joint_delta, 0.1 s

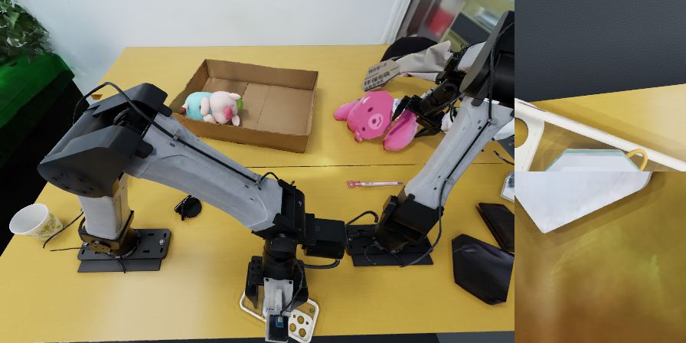R joints -32 117 84 -50 -13 5, 365 -495 31, 23 13 -96, -57 -78 -24, 89. L joints -98 115 74 -49 30 88, -131 -31 20, -49 6 -87, 11 99 1, 66. Camera -198 3 551, 60 -1 -80, -2 -100 0

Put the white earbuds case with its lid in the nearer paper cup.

R503502492506507508497 L500502497507500494496
